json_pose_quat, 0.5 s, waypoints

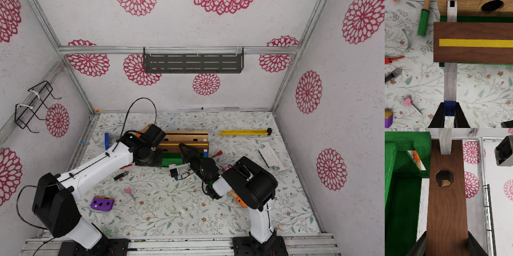R 370 -2 145, 78 63 0, 0 0 100, 44. L 307 119 152, 35 0 -94, -2 -100 -1, 13. Camera -117 -51 881, 64 0 -77, -1 -100 -1
{"right": {"position": [0.370, -0.002, 0.145], "rotation": [0.305, 0.305, 0.639, 0.637], "gripper": 0.044}, "left": {"position": [0.307, 0.119, 0.152], "rotation": [0.001, -0.984, 0.012, -0.178], "gripper": 0.013}}

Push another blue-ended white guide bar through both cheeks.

{"right": {"position": [0.371, -0.003, 0.144], "rotation": [0.304, 0.306, 0.639, 0.637], "gripper": 0.039}, "left": {"position": [0.327, 0.119, 0.158], "rotation": [0.001, -0.980, 0.010, -0.198], "gripper": 0.000}}
